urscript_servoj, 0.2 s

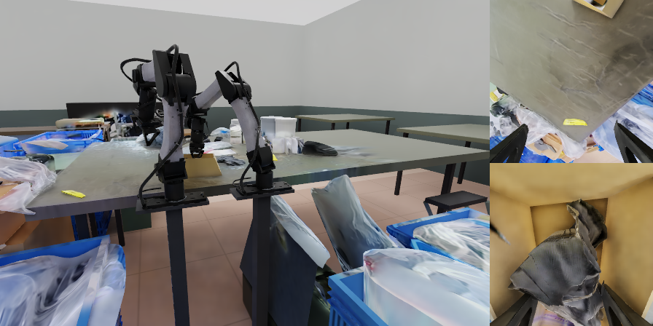R joints 27 116 88 -60 -5 -57, 340 32 59, -1 11 -99, 99 -11 -2, 67. L joints 15 69 65 -64 -4 83, 255 244 195, 35 18 -92, -84 -37 -40, 92. Camera -816 211 344, 91 -33 -25, -34 -94 0
servoj([0.4749, 2.0333, 1.5358, -1.0410, -0.0896, -0.9876]) # right
rq_move(69) # right
servoj([0.2665, 1.2064, 1.1372, -1.1122, -0.0774, 1.4400]) # left
rq_move(0) # left

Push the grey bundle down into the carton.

servoj([0.4752, 2.0309, 1.5406, -1.0419, -0.0795, -0.9870]) # right
rq_move(66) # right
